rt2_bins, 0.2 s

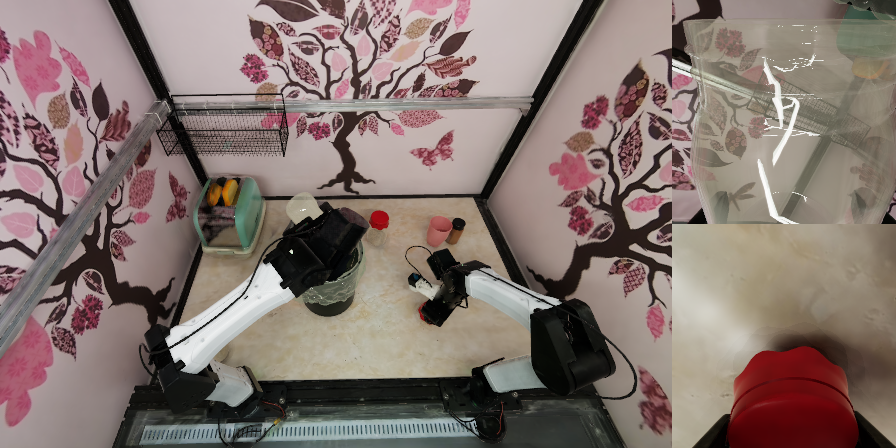R 219 -233 38, 4 5 -100, 69 -72 -1, 66. L 315 132 390, 92 28 -26, -37 82 -43, 73. Camera -131 73 881, 65 -1 -76, -2 -100 0

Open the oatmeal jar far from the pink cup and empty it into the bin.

0 128 128 124 128 128 128 184 128 128 128 128 128 128 162
